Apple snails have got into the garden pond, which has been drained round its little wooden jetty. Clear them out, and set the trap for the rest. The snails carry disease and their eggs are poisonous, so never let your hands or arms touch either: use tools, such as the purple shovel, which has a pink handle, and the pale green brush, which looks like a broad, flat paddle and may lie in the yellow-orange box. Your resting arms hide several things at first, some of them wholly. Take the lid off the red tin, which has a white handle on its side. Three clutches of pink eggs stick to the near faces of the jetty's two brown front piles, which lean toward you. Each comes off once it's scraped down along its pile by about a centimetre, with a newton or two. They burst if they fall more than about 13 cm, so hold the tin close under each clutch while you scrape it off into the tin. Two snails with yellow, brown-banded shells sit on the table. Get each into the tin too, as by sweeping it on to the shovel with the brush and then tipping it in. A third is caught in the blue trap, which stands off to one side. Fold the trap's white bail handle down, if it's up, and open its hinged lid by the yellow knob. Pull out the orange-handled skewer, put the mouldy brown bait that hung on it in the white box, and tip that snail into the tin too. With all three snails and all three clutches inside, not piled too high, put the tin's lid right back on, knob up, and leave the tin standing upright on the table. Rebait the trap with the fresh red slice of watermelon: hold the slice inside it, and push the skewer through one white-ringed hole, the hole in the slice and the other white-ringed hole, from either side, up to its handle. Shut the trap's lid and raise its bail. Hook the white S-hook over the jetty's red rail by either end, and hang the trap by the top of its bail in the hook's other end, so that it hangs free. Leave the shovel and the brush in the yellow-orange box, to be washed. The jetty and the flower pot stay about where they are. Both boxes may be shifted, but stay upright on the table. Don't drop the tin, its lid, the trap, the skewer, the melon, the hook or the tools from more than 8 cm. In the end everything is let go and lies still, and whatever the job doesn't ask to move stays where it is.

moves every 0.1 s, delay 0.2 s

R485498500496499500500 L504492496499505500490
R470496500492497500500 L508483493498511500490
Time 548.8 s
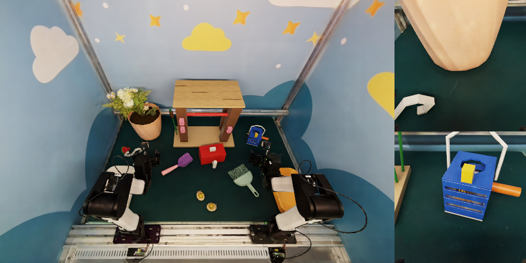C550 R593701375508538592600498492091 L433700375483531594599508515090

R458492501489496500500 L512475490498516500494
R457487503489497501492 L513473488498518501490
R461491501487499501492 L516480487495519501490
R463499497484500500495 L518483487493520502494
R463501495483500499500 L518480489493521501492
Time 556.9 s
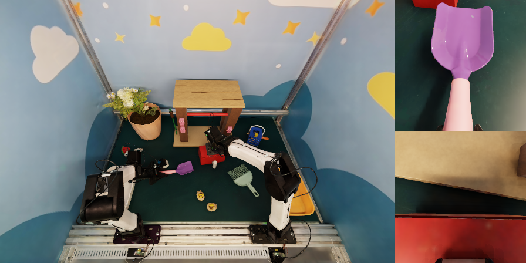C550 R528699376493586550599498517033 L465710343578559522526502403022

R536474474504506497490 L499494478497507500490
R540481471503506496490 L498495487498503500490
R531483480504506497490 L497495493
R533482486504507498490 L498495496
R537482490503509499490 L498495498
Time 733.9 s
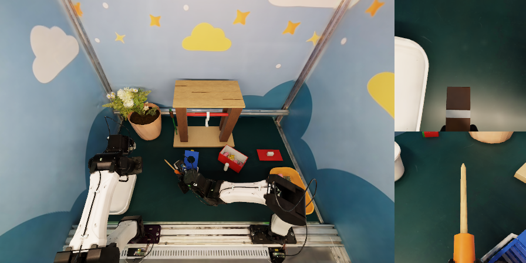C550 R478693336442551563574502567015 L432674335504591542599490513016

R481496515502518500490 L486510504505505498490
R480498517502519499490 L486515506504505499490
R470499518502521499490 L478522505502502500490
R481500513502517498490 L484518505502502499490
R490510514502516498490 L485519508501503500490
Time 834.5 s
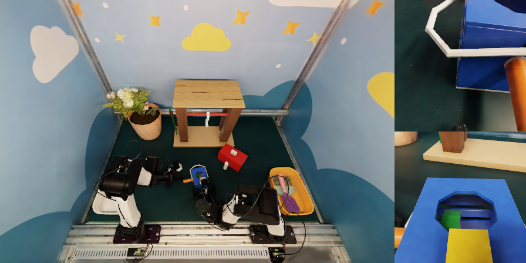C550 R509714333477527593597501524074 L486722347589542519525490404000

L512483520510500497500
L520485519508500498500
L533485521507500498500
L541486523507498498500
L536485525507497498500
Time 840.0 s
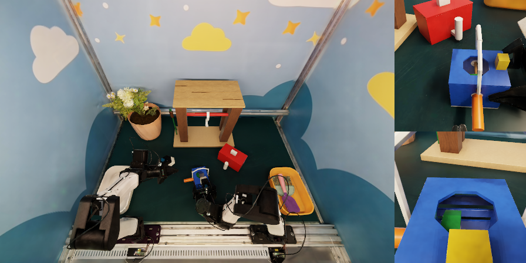C550 R509714334478527594597501523074 L481691341590537523525500403000

R501472503 L481489502496486504500
R504464515500503500490 L476487502495482505500
R508459528501507501490 L477492500493481506500
R510462538502509502490 L479499500490482506500
R513466543502510501490 L478502500489482506500
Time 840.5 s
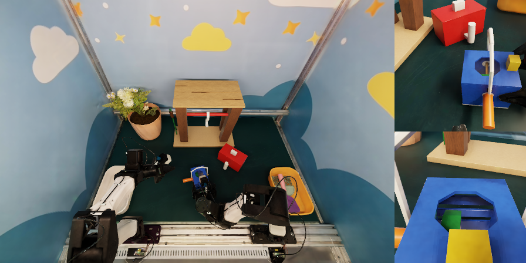C550 R508708335476530592597500526074 L475684342585538535537503407000

R513466542502509501490 L477501501489482507500
R511463542503508502490 L477499501490482507500
R507466531503506503490 L483502501492486505500
R507465531504507504490 L482503500492486505500
R508463533504507503490 L481504500491485505500
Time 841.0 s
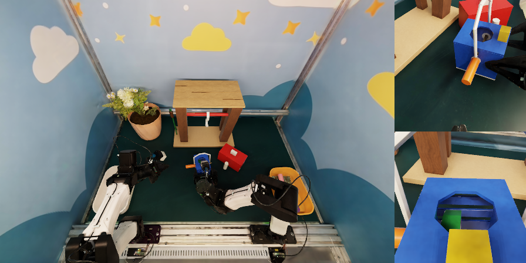C550 R512701351485531594599498516074 L468679342575544548554500416000

R509459540504508504490 L477499501491483506500
R508462533505508505490 L482499501493487505500
R510461533505508505490 L482500501493486505500
R511461533504508504490 L481502500492485506500
R510458537504508504490 L479500500493484506500
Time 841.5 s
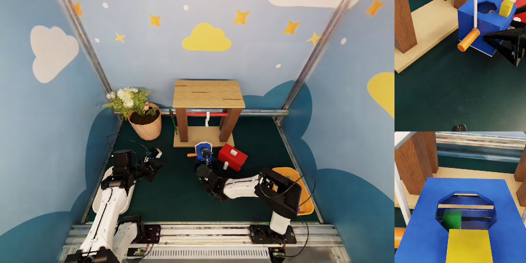C550 R514695362492531595599498510074 L463677342566550556566497425000

R510460532505508504490 L481499501494486505500
R509470521505506504490 L478499501493485506500
R507480510504504502490 L477500501492483506500
R505483506504503502490 L476498501493483506500
R504482506504503503490 L481501500494487505500
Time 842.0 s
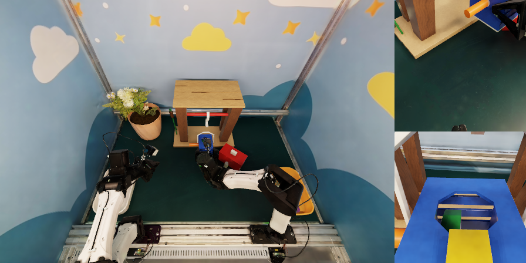C550 R515688371496531595600498505074 L457673342555555563577497436000

R504481506505504504490 L482503500494488505500
R505481506505504504490 L484504500494489504500
R504481506505504505490 L484502500495489504500
R503481505505503504490 L485500500496489504500
R502483504504503504490 L485500500496490505500
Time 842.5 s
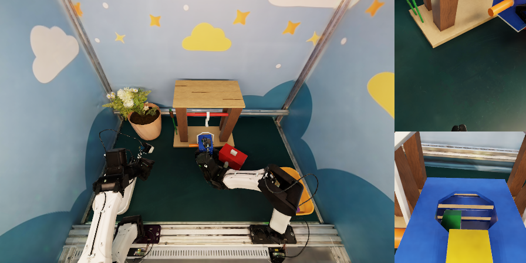C550 R515688371496532595600497506074 L452671342545560566584497446000

R503486502504502504490 L485500500496490505500
R502490502503502503490 L486501500496491504500
R502495501 L489503500497493503500
L491505500497495503500
R501503500 L493505500498496503500
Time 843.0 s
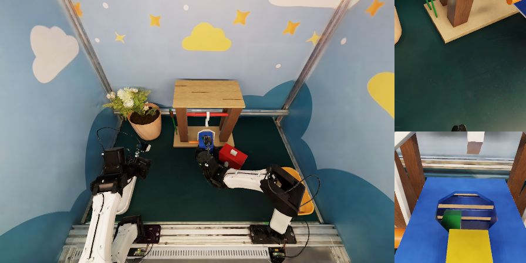C550 R515683372497527596600501503074 L449670342538562569588498453000

R500503500 L494504500498497503500
R500503499 L494504501499497503500
R499503499 L494503501499497503500
R499503499 L495503501499498502500
R500503499 L497502500
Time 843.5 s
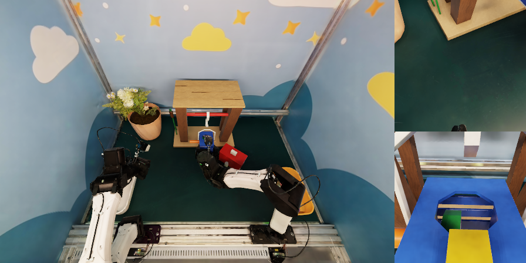C550 R516683372497527596600501503074 L448670342536563569589498455000

R499503499 L499502500
R499503499
R499503499
R500503499
R500503500
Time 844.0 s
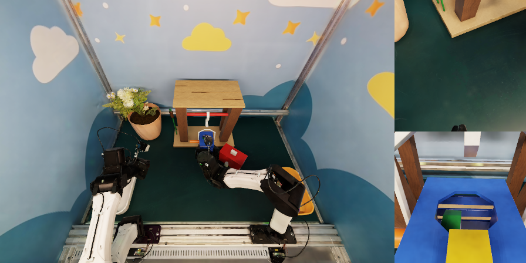C550 R516683372497527596600501503074 L447671342534564569590499456000

R500503500
R500502499
R500502499
R500502500
R500502500
R500502500
R500502499
R500502500
R500502500
R500502500
R500502499
R500502499
R502502511
R504502522
R503501530
R500500534
R494498532
R492499529
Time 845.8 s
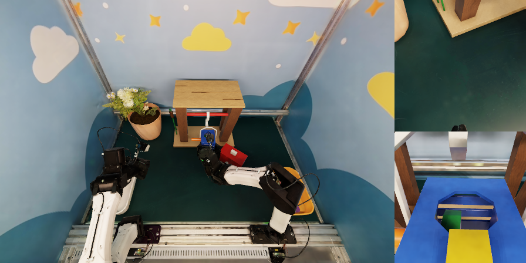C550 R518685379499528596600501500074 L447671342534564569590499456000

R493500524
R494502520
R494501514
R493498510
R493498507
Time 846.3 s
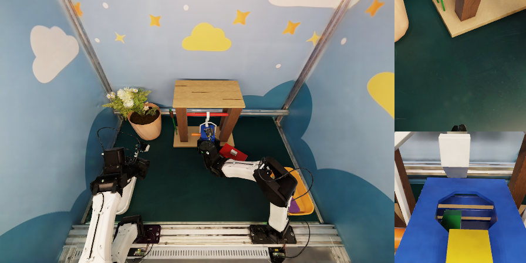C550 R518686386499529596600501501074 L447671342534564569590499456000

R494499506
R494506506
R494513506
R495517505
R496518504
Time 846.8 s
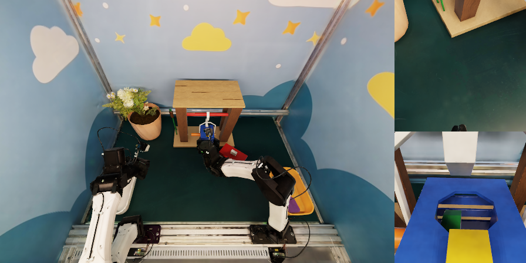C550 R517687387498529596600501502074 L447671342534564569590499456000

R497516502
R498511502
R498511502
R498511502
R498514501
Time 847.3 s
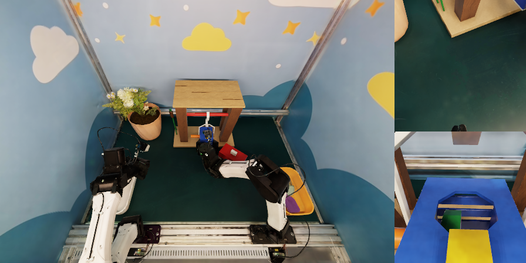C550 R517692388498528596600502502074 L447671342534564569590499456000

R499516501
R499515501
R498511501
R499511500
R499511500
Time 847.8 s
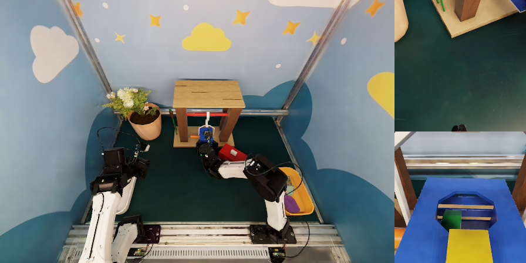C550 R516693388497527596600503502074 L447671342534564569590499456000

R499511500499499497490
R499511500499499497490
R500511500499500497490
R500510499498500497490
R501510499497500497490
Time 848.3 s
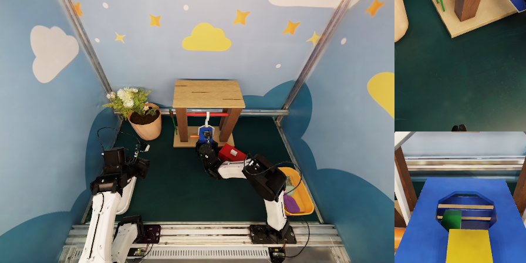C550 R516694388497525597600504502074 L447671342534564569590499456000

R502510498497500497490
R502510498497500497490
R502510498497500497490
R502509498497500497490
R502509498497500498490
R502509498497500498490
R501509498497500498490
R501509498497500498490
R501509498497500498490
R501508499497500498490
R501508499497499498490
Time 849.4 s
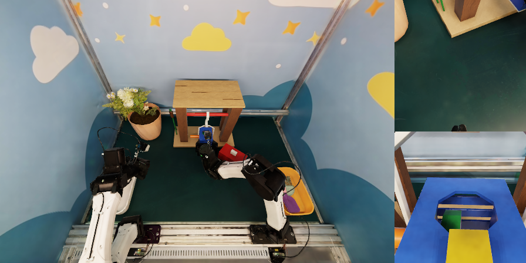C550 R516694388497525597600503502074 L447671342534564569590499456000

R500507499
R500505499499499499507
R499502499500500500500
R500502499500500500517
R500504499499500500517
R499498501501500501511
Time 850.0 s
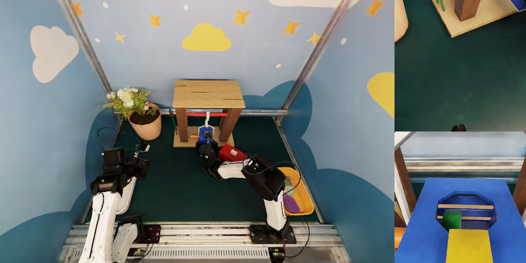C550 R516695388498526596600501502080 L447671342534564569590499456000

R496481504505500506500
R494470506509500508500
R493467507509500509500
R493466503510500509500
R494467499509500509500
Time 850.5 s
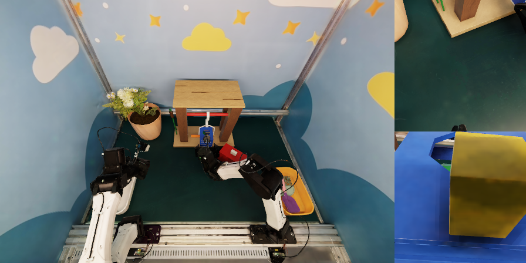C550 R518703387500534594600494502090 L447671342534564569590499456000

R495467492508500508500
R497468486507500507500
R497467476507500507500
R497468471507501506500
R498469468507502506500
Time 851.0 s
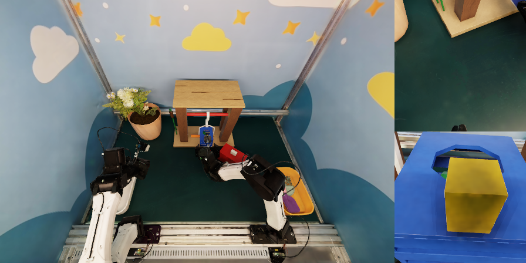C550 R517700383498532595600497503090 L447671342534564569590499456000

R499470471506503506500
R501472475506503505500
R503476484505503505500
R504480486504503504500
R504483487503503503500
